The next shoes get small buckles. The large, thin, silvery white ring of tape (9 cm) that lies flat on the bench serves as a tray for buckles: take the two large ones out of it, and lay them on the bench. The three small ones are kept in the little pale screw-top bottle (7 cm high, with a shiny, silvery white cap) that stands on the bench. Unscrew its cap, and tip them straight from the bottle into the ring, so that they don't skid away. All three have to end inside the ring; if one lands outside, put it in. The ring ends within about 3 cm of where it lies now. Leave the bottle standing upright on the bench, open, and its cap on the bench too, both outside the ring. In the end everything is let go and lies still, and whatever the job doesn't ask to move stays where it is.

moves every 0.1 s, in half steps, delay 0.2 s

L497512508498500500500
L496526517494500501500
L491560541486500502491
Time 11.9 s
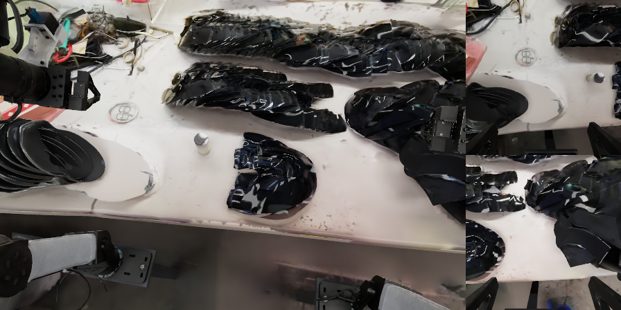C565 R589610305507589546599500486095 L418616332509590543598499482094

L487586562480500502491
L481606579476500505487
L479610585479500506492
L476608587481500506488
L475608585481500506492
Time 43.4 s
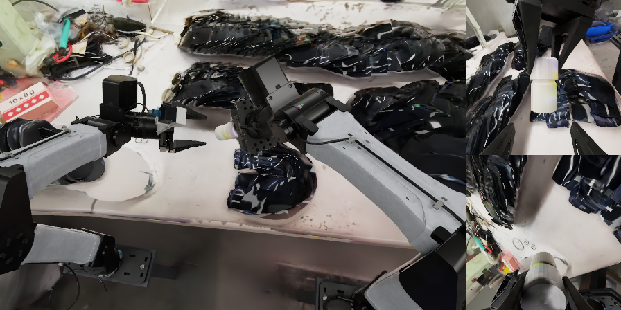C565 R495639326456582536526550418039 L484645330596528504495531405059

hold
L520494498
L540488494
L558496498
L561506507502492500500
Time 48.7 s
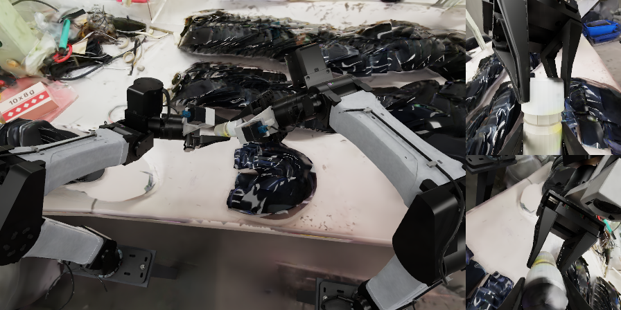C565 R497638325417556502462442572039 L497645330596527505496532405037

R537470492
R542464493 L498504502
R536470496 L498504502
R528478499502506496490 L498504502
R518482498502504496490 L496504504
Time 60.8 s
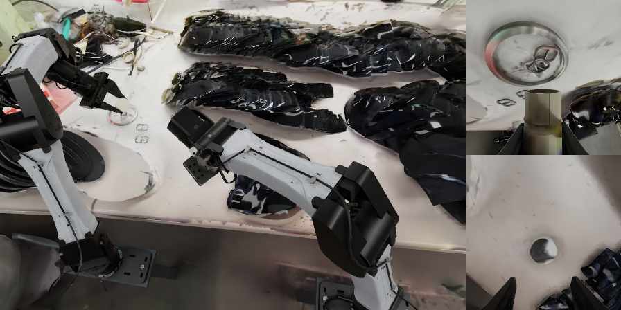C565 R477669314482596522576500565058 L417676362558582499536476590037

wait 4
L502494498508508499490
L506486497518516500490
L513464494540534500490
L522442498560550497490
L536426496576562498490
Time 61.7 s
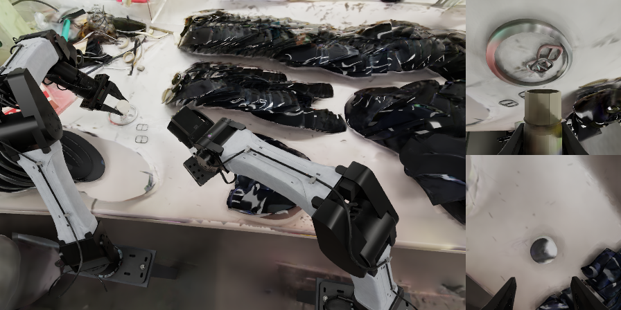C565 R478669314483596521576499565058 L417677361558582499539474588037

L548424497584570497490
R504490502500500504500 L565430489586574496490
R508482501501502508500 L577434487588574496490
R517454504504504520500 L595440483590576496490
R521420508508506531500 L601440483592576496490
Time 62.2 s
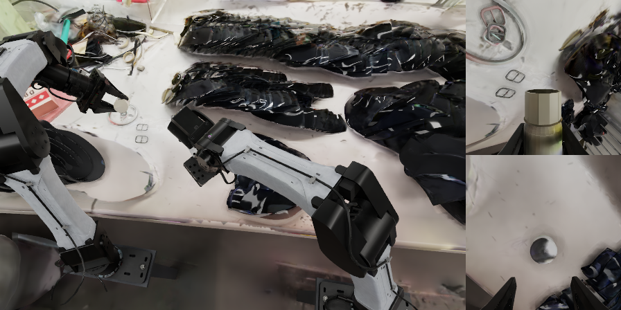C565 R478670314483596521576499565058 L423665357561578511563443553037

R526384517513508545500 L605444482594574496490
R523364526518510554500 L608448480594572496490
R527370523518508556500 L612456477596572495490
R528386519516508557500 L614458479598570493490
R534398518517508559500 L613460481600568491490
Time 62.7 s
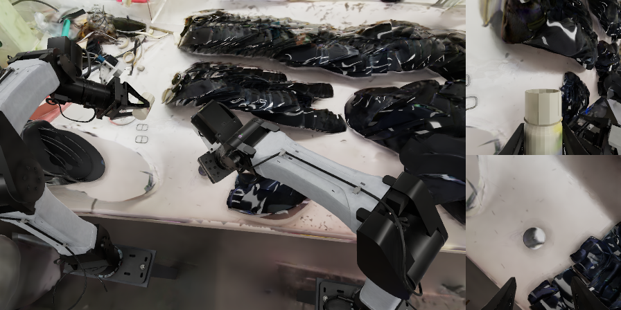C565 R486661314470592525579509561058 L442656348570569518571430491037

R538400520517506561500 L613462483601568489490
R543398521519506564500 L613464483603566488490
R543392523523506566500 L613466483605566486490
R538396520523504562500 L613466481605564484490
R532398519523502560500 L611464484607562482490
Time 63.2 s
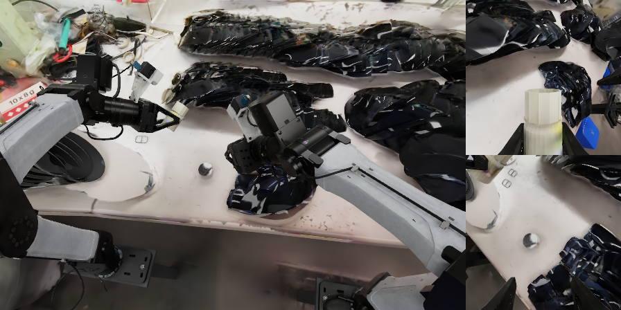C565 R498649316448578535579528554058 L464653340581556518552447433037

R516410514521498548500 L611464482608560480490
R507424509518496538500 L608464480612560475490
R494436505515494526500 L601462483606554476490
R492448503512494519500 L591462486600550475490
R494454503512496515500 L570468494580538479490
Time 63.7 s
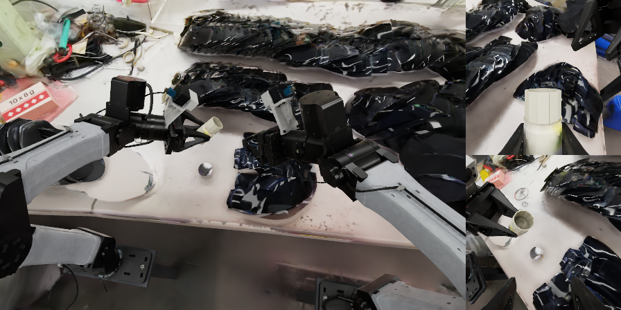C565 R506640319433560543573544553058 L485652331590541510516489402037

R496458502511496513500 L552478498562530483490
R498460502511498511500 L532480502543518487490
R500460502511498511500 L523484504529512491490
R500466502509498509500 L516490502519508492490
R498478500507498505500 L514494500513508494490
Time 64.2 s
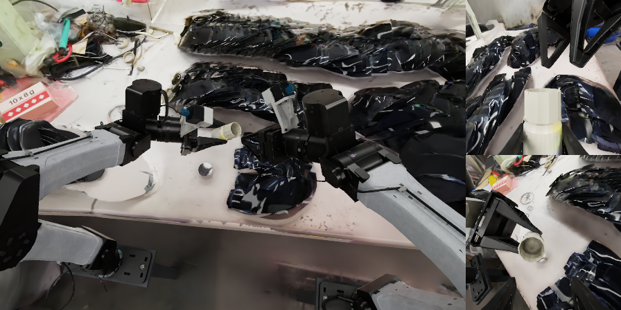C565 R505638319430556543570546554058 L495647329595531506498523403037

R498492500 L514496500511508495490
L514498500509506495490
L512496501508506497490
L508494503508504497490
L504494504
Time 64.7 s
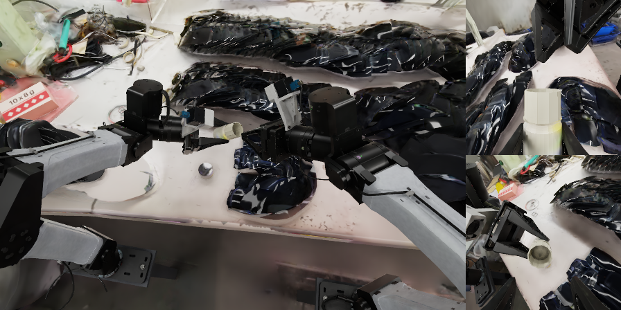C565 R505634320427552545568546557058 L497647329596529505496528404037

L502496504
L502496504
L502496502
L500496502
L500496502
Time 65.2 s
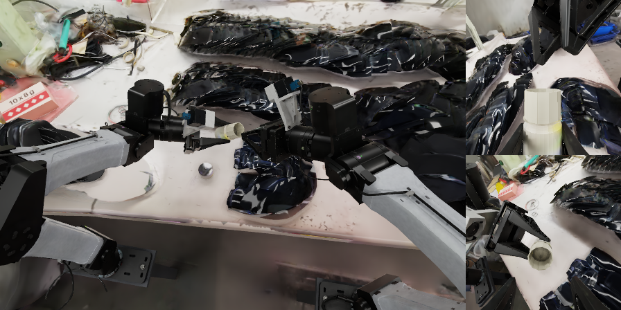C565 R505634319427552545568546557058 L497646329596528504495531405037

L500496504
hold
hold
hold
hold
hold
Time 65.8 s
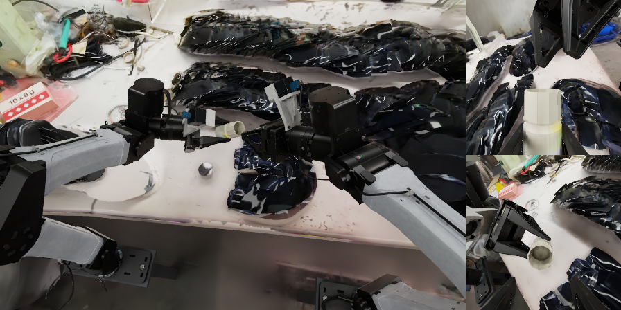C565 R505634319427552545568546557058 L498645329596527504495532405037

hold
R485508506
R467516512
R454526523
R445526532
R454514535504502504500
R460500537509504505500
R473486529509502505500
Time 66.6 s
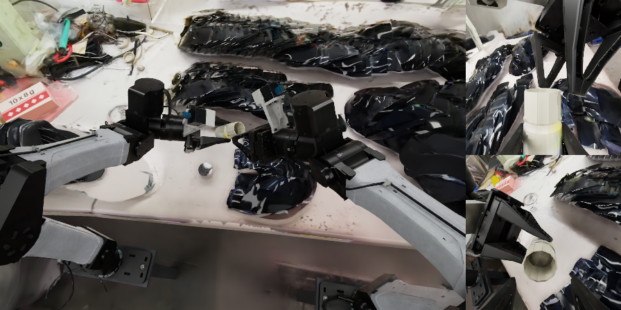C565 R499641321428556542569547555058 L497646329596527504495531405037

R482482522509502505500
R488482515509502505500
R491486511506502503500
R491488509506500503500
R491490509
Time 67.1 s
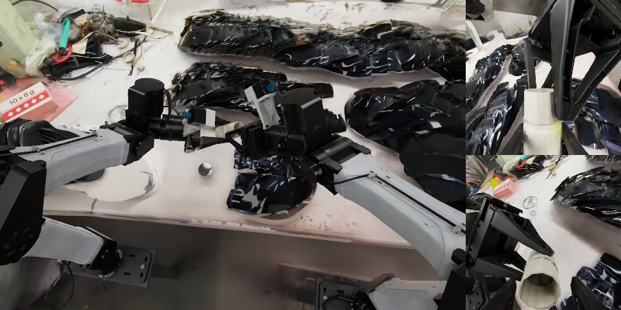C565 R496642324428555543569547555058 L497646329596527504495531405037

R493490507
R494494505
R496496504
hold
hold
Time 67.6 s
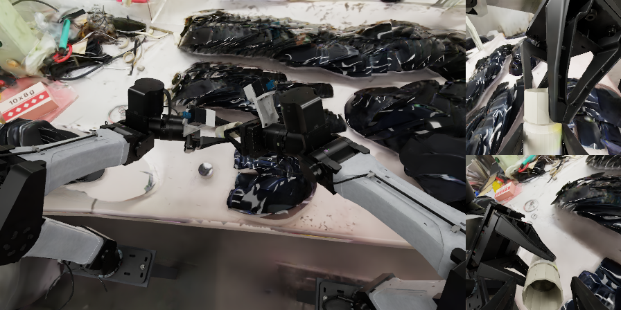C565 R495641324428553545569547556058 L497646329596527504495531405037

hold
hold
hold
R500502498500500498460
R500502498500500498460
R500500498500500500461
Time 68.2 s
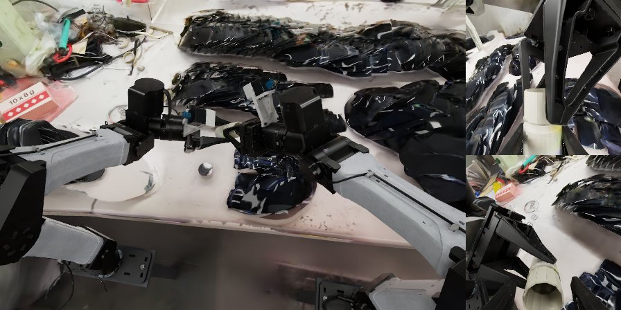C565 R495640325428552545568546556049 L497646329596527504495531405037

R500500498498500500467
R500500498498500500467
R500500500500500500467
R500502500
hold
R500502500
R502502500
L500500500500500500526
R500502498 L500500500500500500526
R500500500 L500500500500500500523
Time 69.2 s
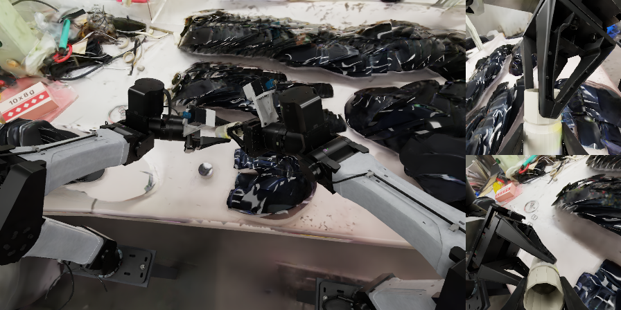C565 R495640325428552545568546556034 L497646329596527504495531405037

hold
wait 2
L478494498
L453488497
L421480497500496500500
L397468497500494500500
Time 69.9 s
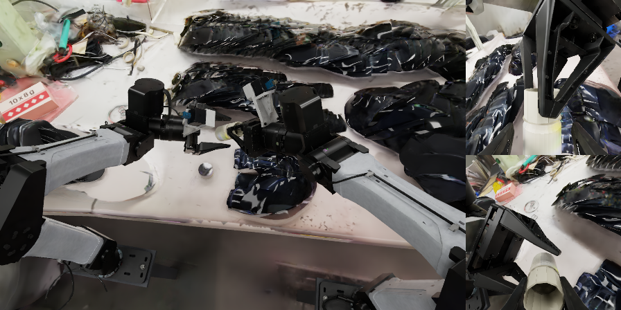C565 R495640325428552545568546556034 L497646329596528504495530405061

R490510503497500488490 L384468509498484500500
R481518508494498479490 L382478521494476501500
R458538519487496455490 L379486536490466501500
R445556526481494434490 L380486544490462501500
R443578527477492420490 L381482550490458501500
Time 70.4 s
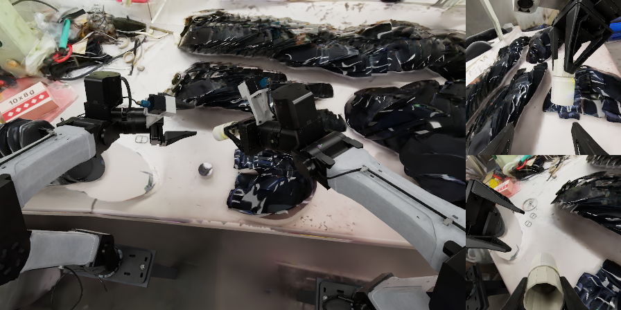C565 R492641326430557543570544556034 L474642337594529519510530405061

R456598517472494411490 L381478554492456501500
R480618504472496415490 L387480553494456501500
R494626499473496419490 L391486554492456501500
R507632491476498428490 L416492542490464501500
R509626495479498438490 L439498533492472501500
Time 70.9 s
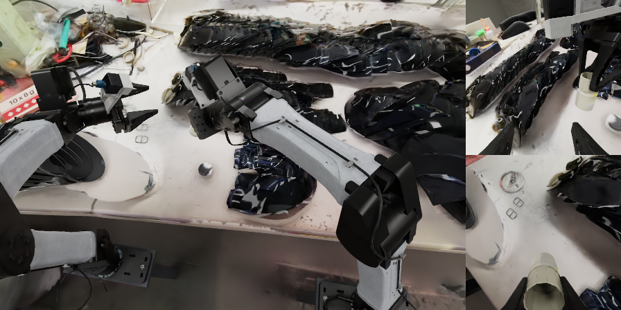C565 R473652335456583533580520557034 L449639350584530545538527411061

R521604488483498454490 L468504518492484501500
R525580485488498467490 L481506508494490501500
R530552485491498477490 L489504505496492500500
R523532491496498486490 L488502503496494500500
R517526490497498488490 L490502503498494500500
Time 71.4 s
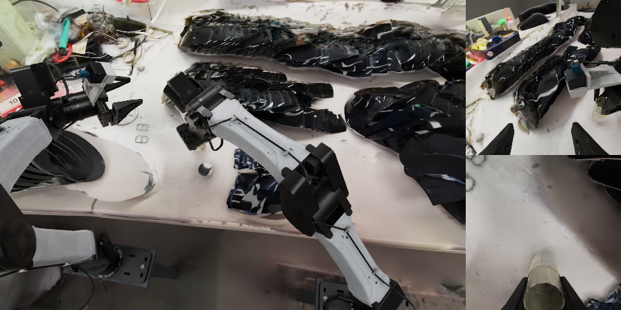C565 R470672336480595524582503557034 L440638355578532554548525416061

R517526490497498490490 L490502503
R517524490495498491490 L492502501
R515524490495498491490 L496500500
R515520490495498491490
R515520490495498491490
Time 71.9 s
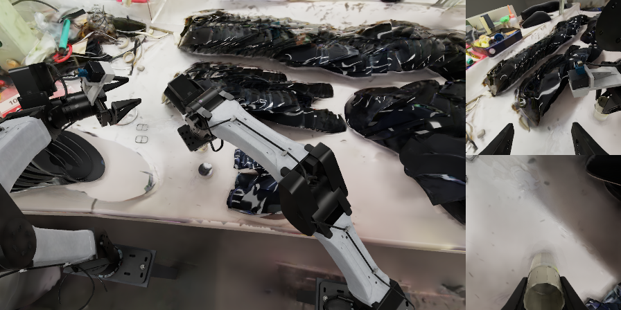C565 R471673336481595524582502557034 L439638356576533555550524417061

R515518490495498491490
R513518490495498492490
R509514493497498494490
R506508495
R504504498
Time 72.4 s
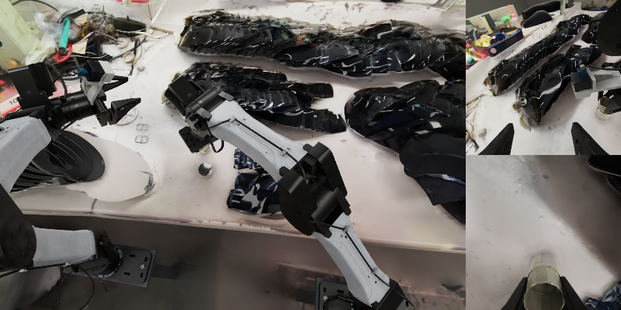C565 R472674336483596523582500557034 L438638356576533556551524417061

hold
hold
hold
hold
hold
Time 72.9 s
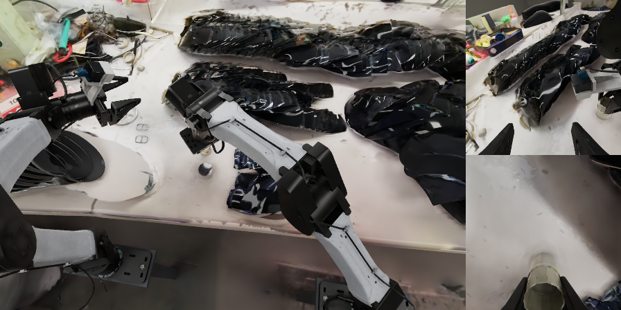C565 R473675335485596522582499558034 L438638356576533556551524417061

hold
R500500498500500500527
R500500498500500500527
R500500498500500500524
R494490503
R492486505
R492488505
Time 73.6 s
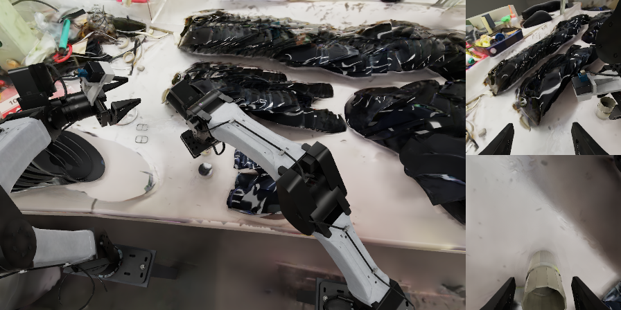C565 R474677334486597521582499558059 L438638356576533556551524417061

R496476500
R500464498
R507436489
R514408482
R517380476505502506500
R517360476505502508500
R516376478505502506500
R516404480
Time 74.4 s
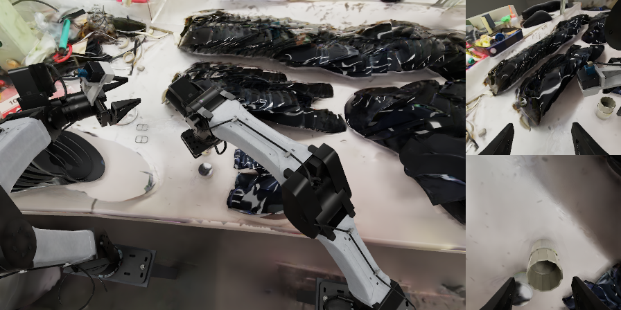C565 R475670332487597520581499558060 L438638356576533556551524417061

R516446482
R514470484
R509474491
R506474495
R502472498
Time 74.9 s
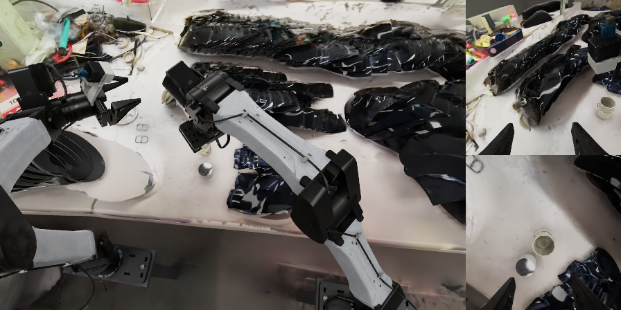C565 R477658329486597521581499559060 L438638356576533556551524417061

R502472498502502504500
R500472500503502506500
R500476500
R500482500
R500490500
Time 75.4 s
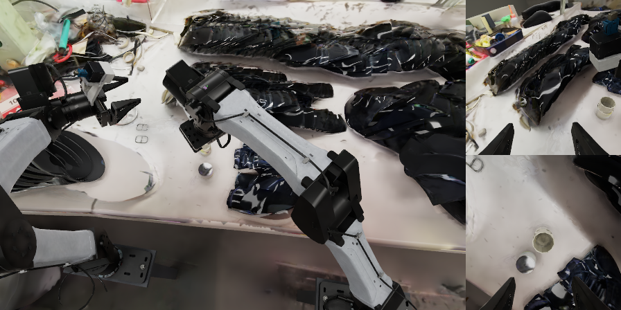C565 R477657329486597521581499558060 L438638356576533556551524417061

hold
R500506500
R500508500
R500508500
R500508500
R500508500
R500508500
R500508500
R500506500
R500504500
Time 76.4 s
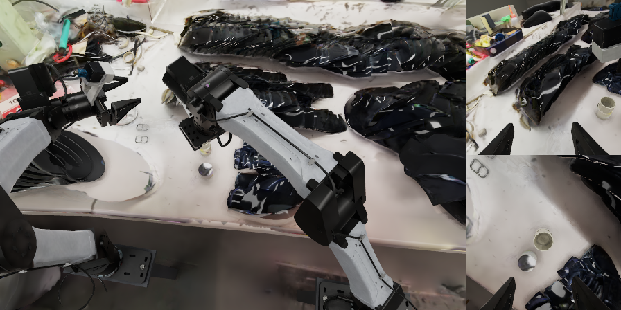C565 R477654329485596523582499558060 L438638356576533556551524417061

hold
hold
hold
hold
hold
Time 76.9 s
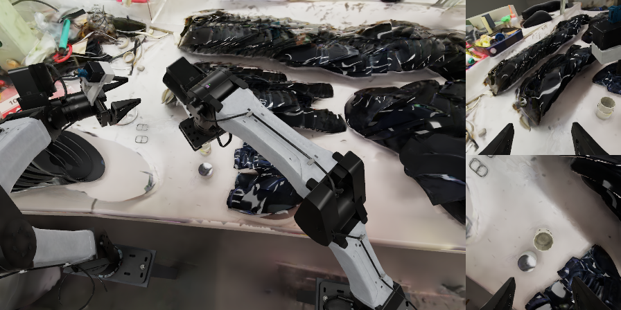C565 R477655329485596522582499558060 L438638356576533556551524417061

hold
hold
hold
hold
hold
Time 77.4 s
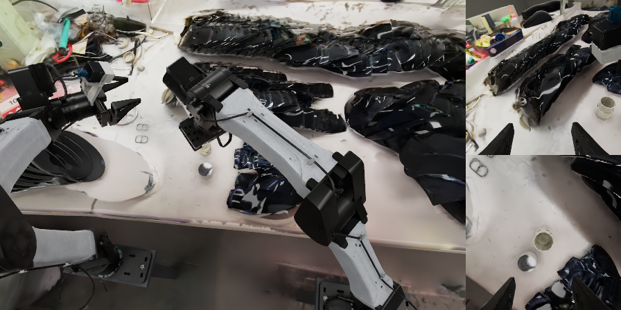C565 R477655329485596522582499558060 L438638356576533556551524417061

hold
hold
hold
hold
hold
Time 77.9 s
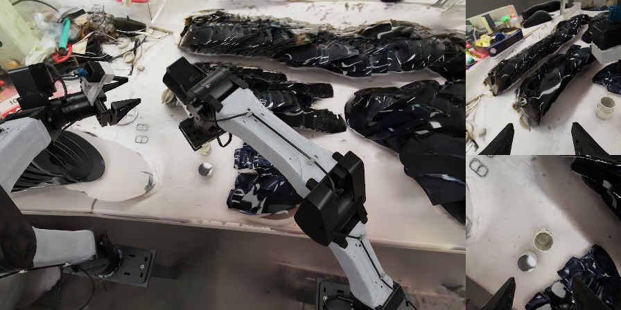C565 R477655329485596522582499558060 L438638356576533556551524417061

done
